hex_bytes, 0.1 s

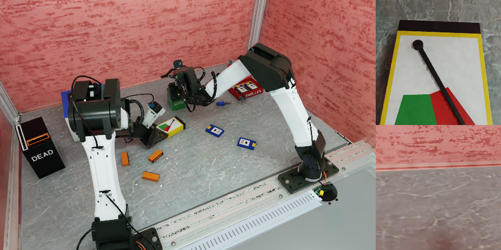R -57 606 916, -36 34 87, 92 1 38, 42. L -110 681 720, 65 55 52, 63 1 -78, 60. Camera 701, -1 67 74, 100 1 0

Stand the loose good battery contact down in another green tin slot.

7F87FA8018048057F6A1080080080080080080076E
